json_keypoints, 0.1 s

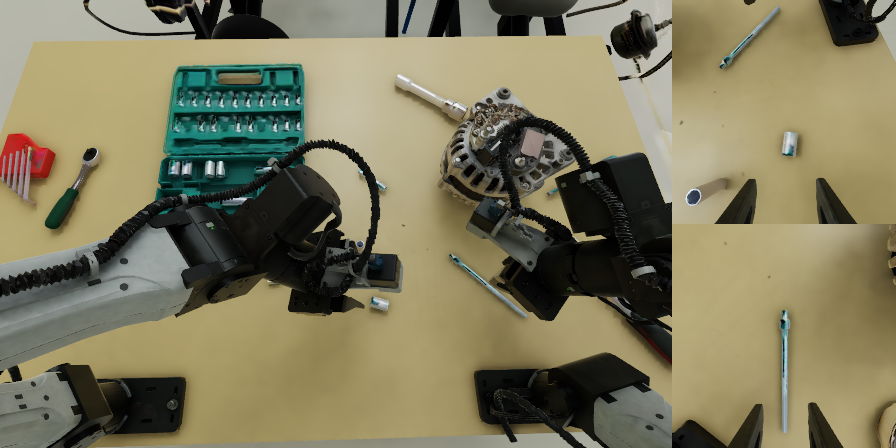R 163 -247 73, 17 18 -97, 73 -68 0, 31. L 146 -39 75, -14 -67 -73, -98 18 3, 42. Camera 67 -3 554, 34 -2 -94, -2 -100 1
{"right": {"points": [143.1, -268.6, 189.7, 144.6, -229.7, 73.3, 182.1, -265.0, 73.4]}, "left": {"points": [163.3, 41.9, 162.3, 115.7, -33.4, 76.1, 176.8, -44.4, 74.3]}}

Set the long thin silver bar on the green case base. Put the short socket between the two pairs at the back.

{"right": {"points": [143.0, -268.7, 189.7, 144.8, -230.1, 73.3, 181.6, -264.7, 73.4]}, "left": {"points": [163.8, 25.3, 164.1, 112.1, -51.4, 81.8, 170.9, -66.8, 81.7]}}
